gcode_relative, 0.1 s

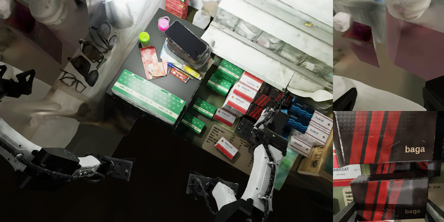R 252 -323 92, 23 -9 -97, -37 -93 0, 84. L 268 513 298, 83 1 -55, 3 -100 2, 94. Camera 105 -11 951, 19 4 -98, 20 -98 0

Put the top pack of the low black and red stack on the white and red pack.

T1 G91 G1 X-11.8 Y10.0 Z-3.1 A-0.1 B-0.2 C-1.2 S83.2
